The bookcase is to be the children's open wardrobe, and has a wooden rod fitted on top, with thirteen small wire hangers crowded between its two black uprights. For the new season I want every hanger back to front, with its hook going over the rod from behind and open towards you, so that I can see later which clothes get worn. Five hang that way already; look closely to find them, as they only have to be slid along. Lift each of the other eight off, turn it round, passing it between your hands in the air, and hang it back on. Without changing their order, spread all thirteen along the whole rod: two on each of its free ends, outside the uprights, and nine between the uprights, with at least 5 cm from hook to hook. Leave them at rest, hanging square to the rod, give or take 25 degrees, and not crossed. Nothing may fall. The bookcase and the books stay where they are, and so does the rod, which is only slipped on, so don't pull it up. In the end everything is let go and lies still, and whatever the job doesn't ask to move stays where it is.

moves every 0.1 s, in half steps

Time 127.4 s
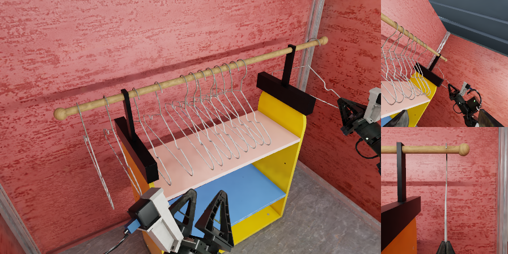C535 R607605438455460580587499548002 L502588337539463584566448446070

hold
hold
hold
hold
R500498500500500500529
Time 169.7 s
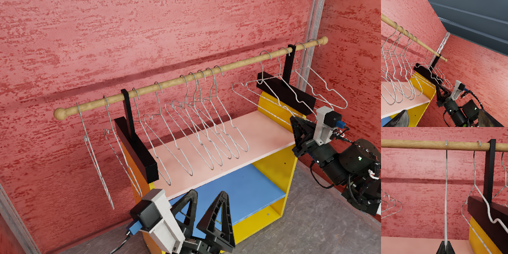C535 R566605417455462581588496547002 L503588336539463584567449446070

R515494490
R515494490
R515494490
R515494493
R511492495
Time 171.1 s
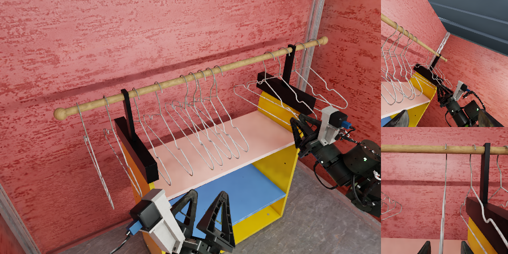C535 R568605416455461580588497548029 L503588336539463584567449446070

hold
hold
R521510465501502502500
R542518428502504503500
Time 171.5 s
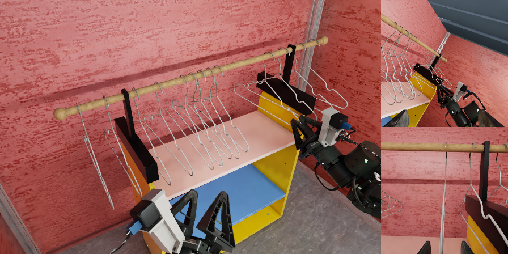C535 R570607414455462581588497548029 L503588336539463584567449446070

R541520409502508503500
R528508406505512504500
R478494421503520505500
R433500436499526503500
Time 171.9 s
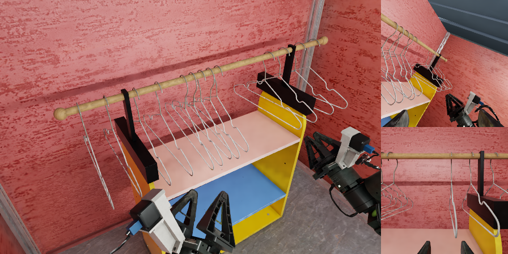C535 R570608397456459580588499548029 L503588336539463584567449446070

R388508437496526500491
R374508434496526500491
R376498437497522502495
R383490447498518504500
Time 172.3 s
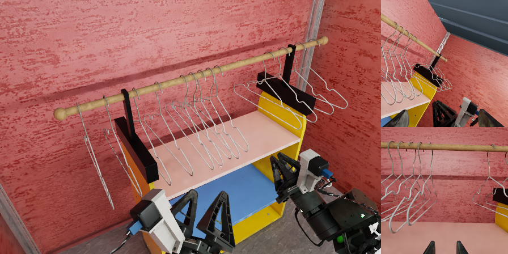C535 R545611384458462582589497545021 L503588336539463584567449446070

R414490474499512503500
R440498491500506500500
R472502501
R483498499
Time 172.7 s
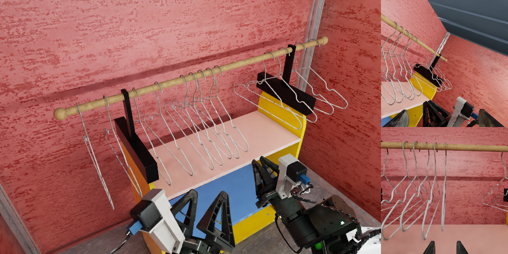C535 R536611382460461583590498543021 L503588336539463584567449446070

R487498499
R487500499
R487504499
R486506500
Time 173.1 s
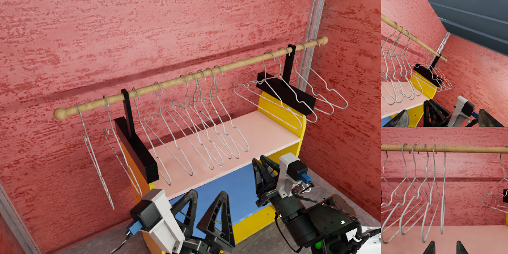C535 R536610382460461583591499543021 L503588336539463584567449446070

R487506499
R492504498
hold
hold
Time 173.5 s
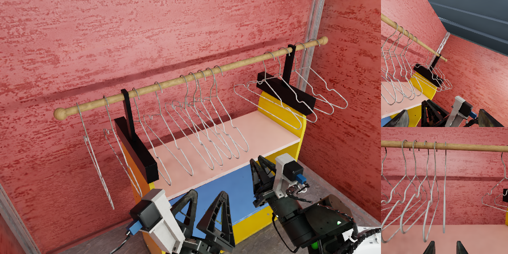C535 R535611382461461584591498541021 L503588336539463584567449446070

hold
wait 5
R494494516
R486486530
R484488527
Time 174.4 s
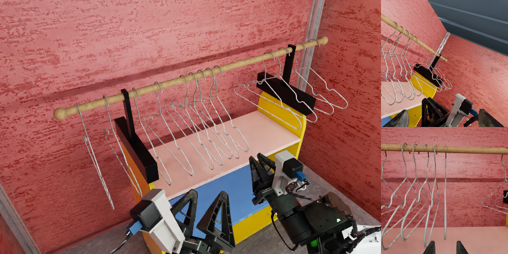C535 R534609383462461584591499541021 L503588336539463584567449446070

R488498522
R490508511
R489510505
R492508505
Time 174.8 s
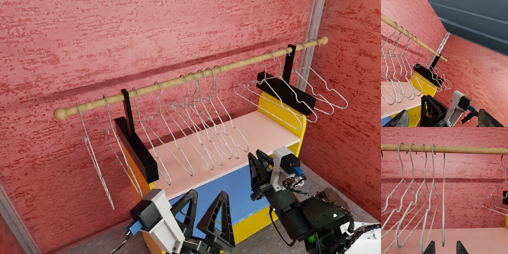C535 R534608384462462584591499540021 L503588336539463584567449446070

R492508505
R481504519499496498500
R473502532498496497500
R470494538
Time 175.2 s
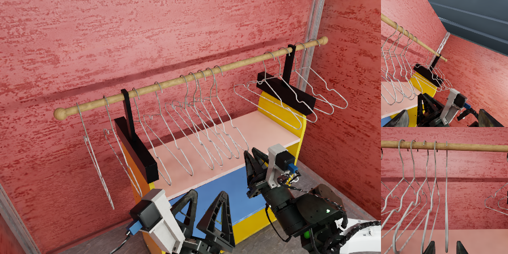C535 R531609388461462584591498542021 L503588336539463584567449446070

R476486537
R485482529
R491480523
R496488512501498502500
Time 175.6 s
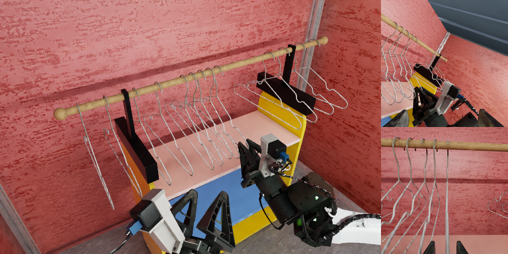C535 R529606393460463584591497542021 L503588336539463584567449446070

R500492504
R502498499501500502479
R502498499501502502479
R502498499501502502494
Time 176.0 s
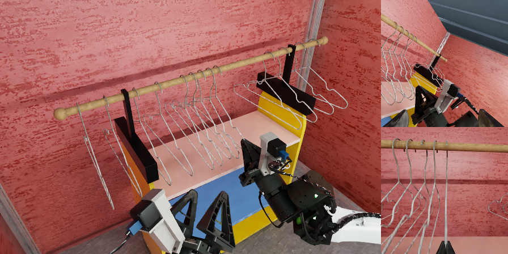C535 R529606393460462583590497543002 L503588336539463584567449446070

hold
hold
hold
R524478508502498503499
R548460519503494505499
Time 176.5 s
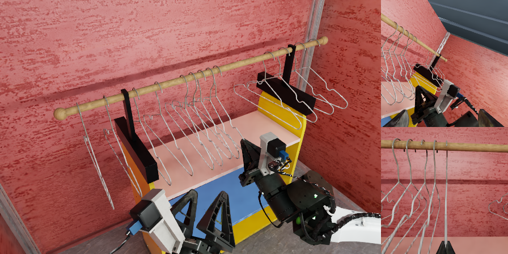C535 R529606394460462583590497543002 L503588336539463584567449446070

R571470533502490503499
R593482538501488502499
R605486534500486504499
R603488531499484506499
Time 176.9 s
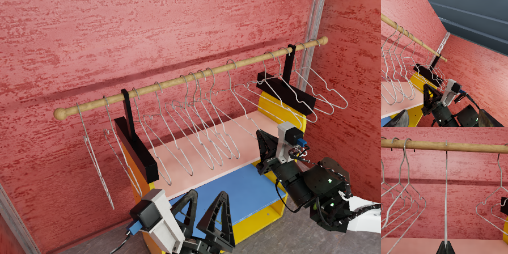C535 R542605403458462582590496544002 L503588336539463584567449446070

R583496532500484504499
R568504535499486503499
R551502520499490503499
R542498506500496504499
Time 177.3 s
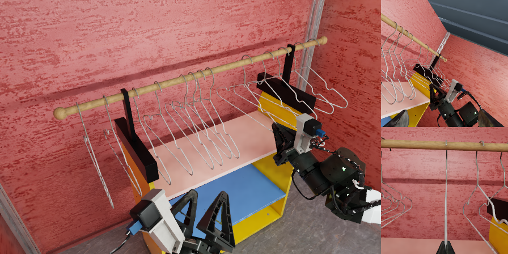C535 R552605410455462581588496547002 L503588336539463584567449446070

R530496495
R523494492
R522494493
R522492493
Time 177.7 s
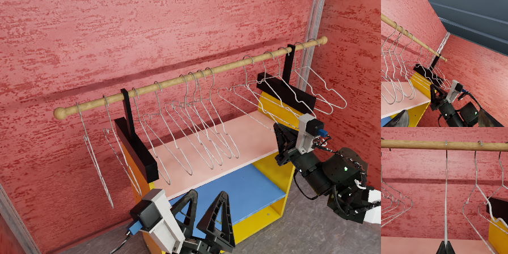C535 R553606410455462581588496548002 L503588336539463584567449446070

R520492494
R520494494
R518492495
R514492496
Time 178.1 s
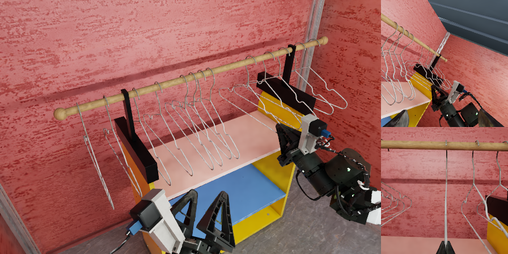C535 R555606409455462581588497548002 L503588336539463584567449446070

R509492496
R506496498
hold
hold
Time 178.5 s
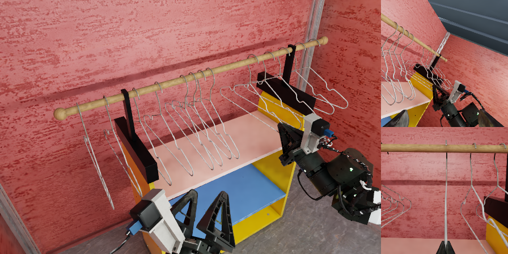C535 R556605409455461581588498548002 L503588336539463584567449446070

hold
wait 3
R500498500500500500529
R500498500500500500529
R500498500500500500519
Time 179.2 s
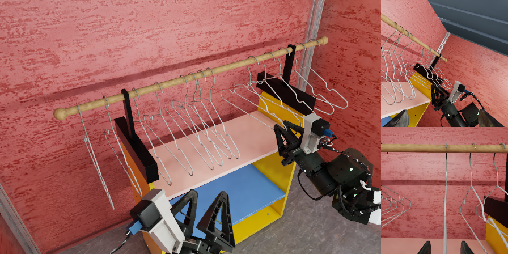C535 R556605409455461581588498548029 L503588337539463584567449446070

hold
hold
hold
R522504467501502502500 L495522525499472510460
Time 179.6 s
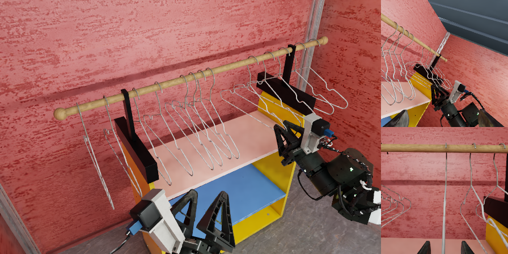C535 R556605409456461581588498547030 L503588337538463585568449447060

R545508433502504503500 L488542548500446519460
R551522413499494503500 L495552565503428527470
R544520405495484503500 L489556571504414533490
R529510427483458504500 L487554575506410532495
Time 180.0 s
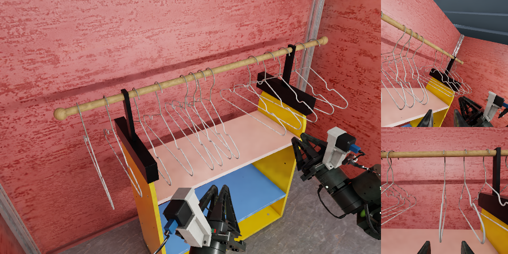C535 R565606396453461579586501551030 L510594345522463590583459462021

R510508441470436505500 L484548572508410531500
R503498441459410507540 L486542566510408530500
R502492437452396507540 L491532556514408529500
R504476433456394509520 L499520543520406530500
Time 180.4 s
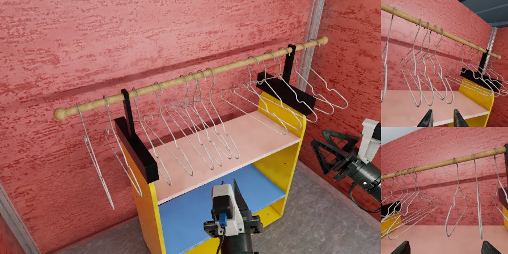C535 R574600390433464565563517575069 L516604358495464593596474495021

R507468426460394512500 L502508532525404527500
R506472427462396510500 L506504532525408524500
R506474432463398509500 L510506530523416521500
R514474434466404506500 L516510540517436520500
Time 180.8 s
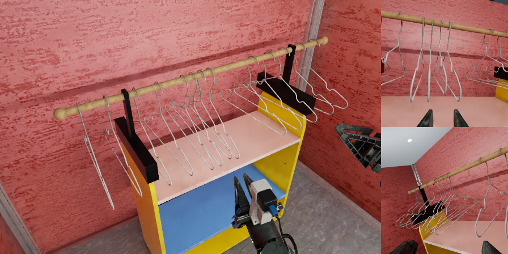C535 R581593384415464538526535590070 L524613370468457584595491531021

R524466434468408506500 L524502549514454517500
R519472459478436507500 L517488537510476508500
R510480482487460506500 L515486526506492501500
R497490492492476503500 L507482507
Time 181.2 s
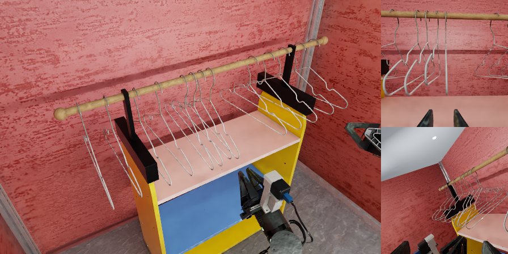C535 R586589379409461518499544590070 L527616379460454579590496544021

R493498500494486499500 L506480501
R491502508496492498500 L508488502
R491504513496496498500 L509494503
R491504515 L509494503
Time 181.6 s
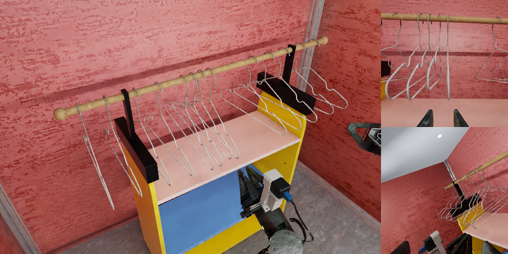C535 R586588378409461514495544590070 L527615378459454579590495544021

R492506517 L509494503
R493504514 L508494502
R495504508 L508494502
L506496501
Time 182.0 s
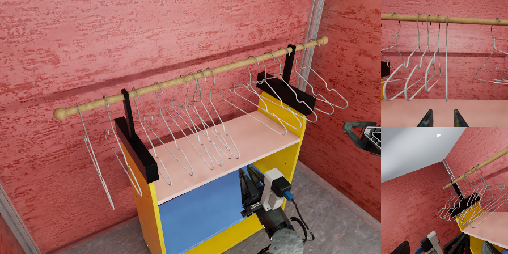C535 R585589380409462514495545589070 L527615379459453578590495544021

L506496501
hold
hold
hold
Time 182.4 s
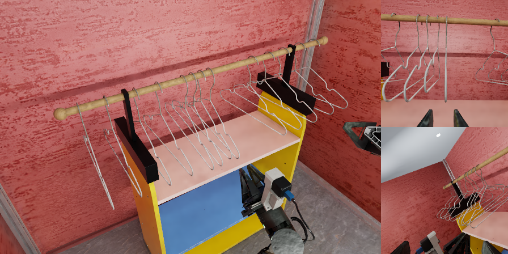C535 R585589380409462514495546589070 L528615379459453578590495544021

hold
hold
hold
hold
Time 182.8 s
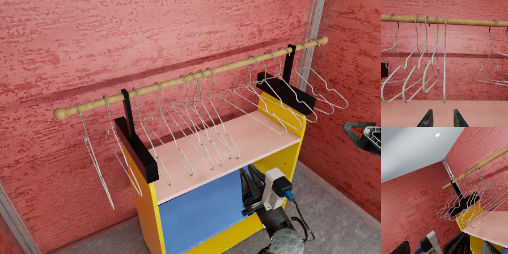C535 R585589380408462514495546589070 L528614379460453579590495543021

hold
L491492513
L485484524
L485486524
L486498516
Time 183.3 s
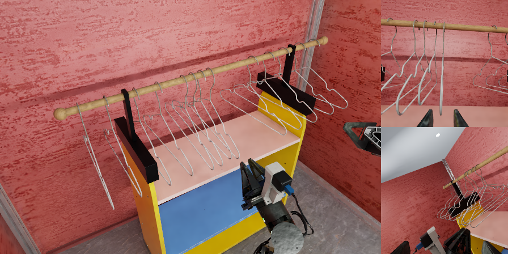C535 R585589380409462514495546589070 L528611381461451578591494542021

L489508512
L492510510
L491510508
L490508507
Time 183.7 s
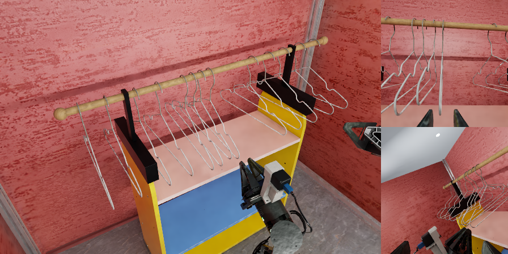C535 R585589380409462514495546589070 L528612381461452579591494542021

L487502520
L485496536495500503500
L485488543
L486484540
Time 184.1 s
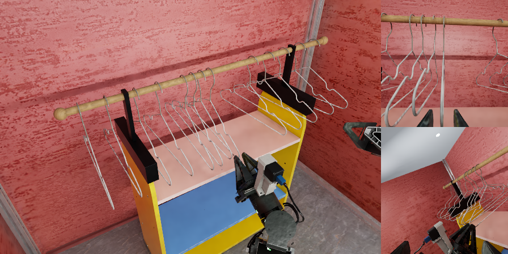C535 R585589380409462514495546589070 L525610386460453579590496543021

L489482531
L491484523500502500500
L495490510
L497496502502500499500
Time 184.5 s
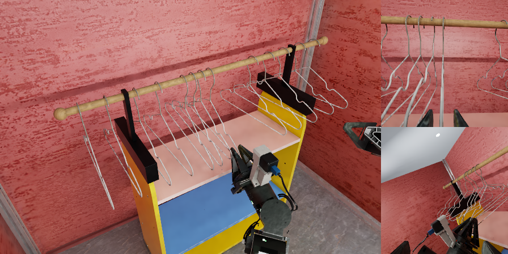C535 R585589380409462514495546589070 L523608390461453579591496542021

L499500498502500499479
L498498497502498499479
L498498497502498499494
hold
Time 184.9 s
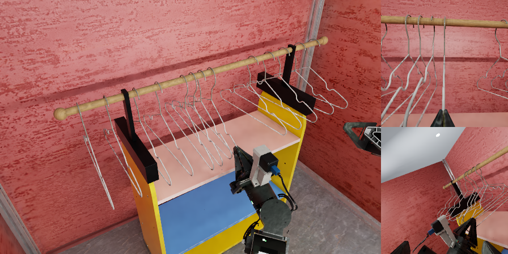C535 R585589380409462514495546589070 L523608390461453579591496542002

hold
hold
L501474490499498498499
L504450483496498498499
L509426466
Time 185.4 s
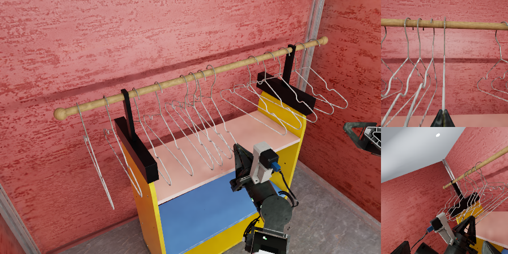C535 R585589380409462514495546589070 L523605390461454579590496543002

L510416449501496497499
L520418428
L521414408502492499499
L527414383501492497499
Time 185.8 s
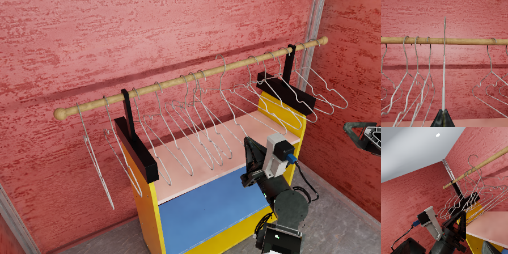C535 R585589380409462514495546589070 L529596384461455580591497542002

L529418365501492497499
L527428354499502498499
L521442351498510501499
L506472358493524504499
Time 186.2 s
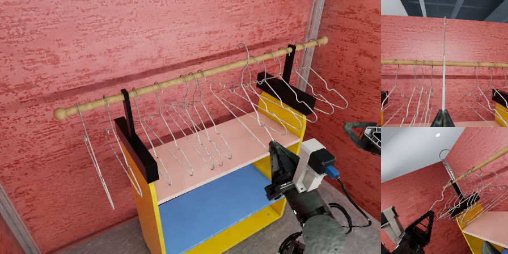C535 R585589380409462514495546589070 L536584362465453581593495536002

L499496370488536508499
L491504394488546503499
L494498413491556497499
L499504451487572484499
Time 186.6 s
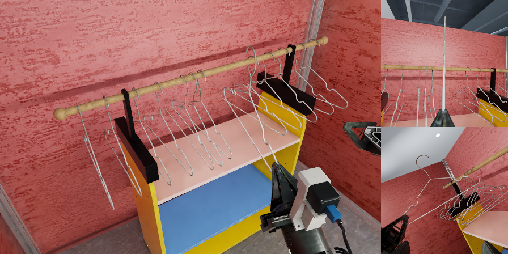C535 R585589380409462514495546589070 L531579342481454587598492517002

L505520482480586480499
L506528513476588477499
L512524523478590476499
L517514520482588476499
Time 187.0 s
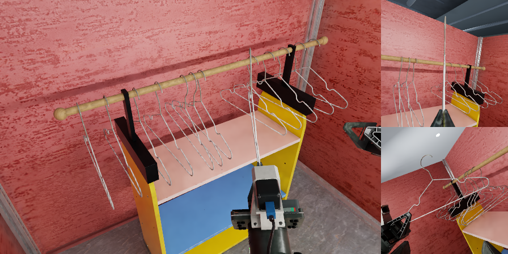C535 R585589380409462514495546589070 L524580344506461592597482486002

L518504512488586477499
L516490502493584478499
L511478488499584479499
L505470478500586481499
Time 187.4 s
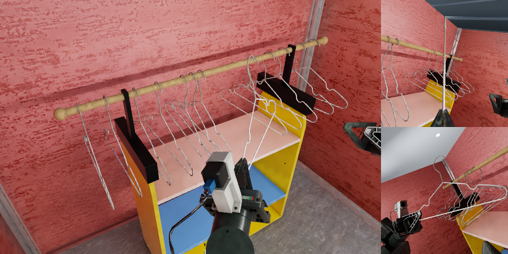C535 R585589380409462514495546589070 L519583351532467589585467458002

L502462470503588482499
L499462465502588484499
L497466462500586486499
L494472466501574487499
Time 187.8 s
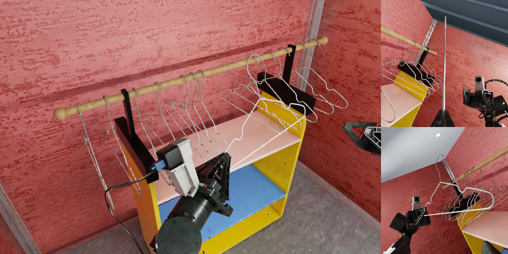C535 R585589380409462514495546589070 L511583354558466574558454433002

L494474468502562489499
L495482482501542490499
L492488495497524492499
L500486488501512494499
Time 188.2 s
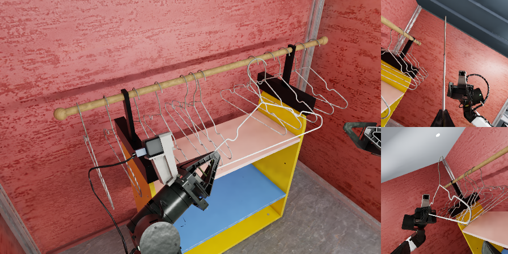C535 R585589380409462514495546589070 L508584357571466562540447425002

L502482484505504497499
L502480484508500497499
L499480487507498496499
L496482491507496496499
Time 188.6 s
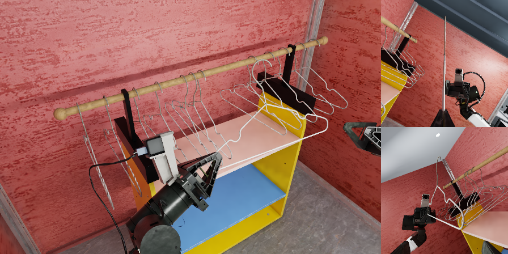C535 R585589380409462514495546589070 L509584356573466560538447424002

L496482493505496497499
L496484493505496497499
L495486496504496495499
L496490498504496495499
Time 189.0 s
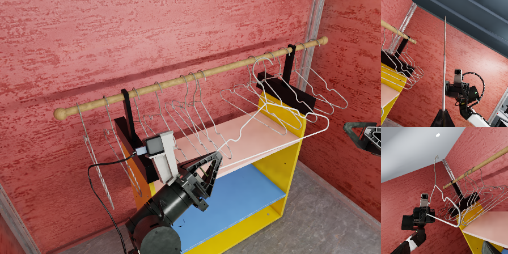C535 R585589380409462514495546589070 L509583355572465560538448423002

L494492499502496496499
L497494499
L499496498
hold
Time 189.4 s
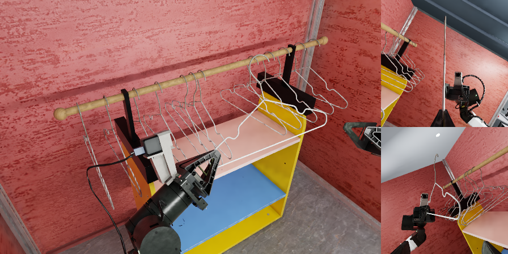C535 R585589380409462514495546589070 L508582355571463560538448424002

hold
hold
hold
hold
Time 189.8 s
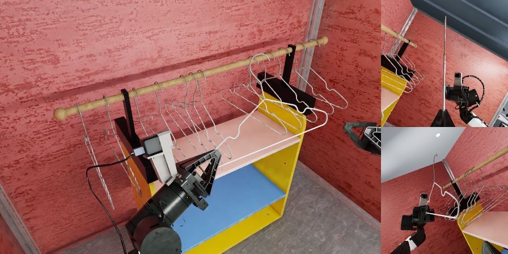C535 R585589380409462514495546589070 L508582355571463560539449423002

hold
L499504503
L499504503
L499504503
L499504503
L499504503
L499504503
hold
R493492504504478500500
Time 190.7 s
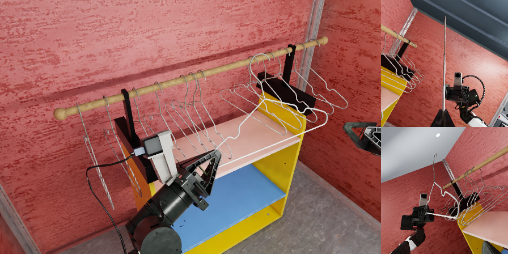C535 R585588380409462514494545589070 L508581355571463561539449423002

R487482509507456500500
R475480516508446497500
R467488523505442492500
R451486513497454492500
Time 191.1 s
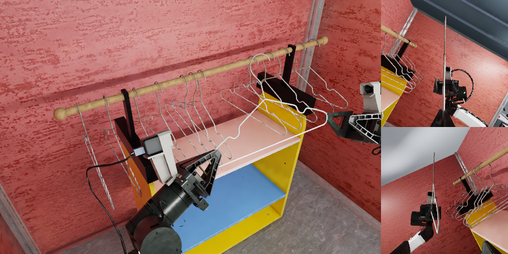C535 R579588391408462494475547585070 L508582355571463561539449423002

R444472494497466495500
R438464474498476497500
R432470480495484496500
R438482497491488494466
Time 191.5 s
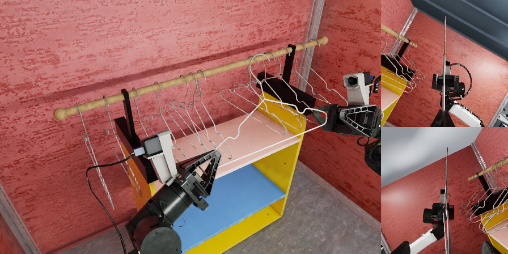C535 R569582386410462480463544582062 L508582355571463561539449424002

R445488507490492495466
R469496508492496495483
R491502501498498497500
R503500501499500498464
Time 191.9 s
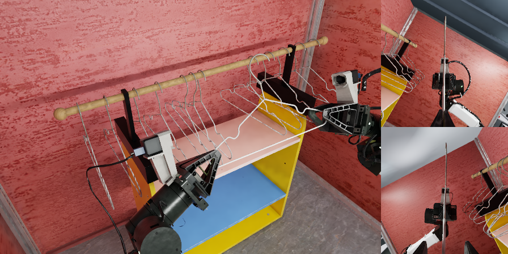C535 R565582386410463477461545580025 L508582355571463561539449424002

R503500498499500498464
R502500499499500498486
hold
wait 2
L500500500499500498540
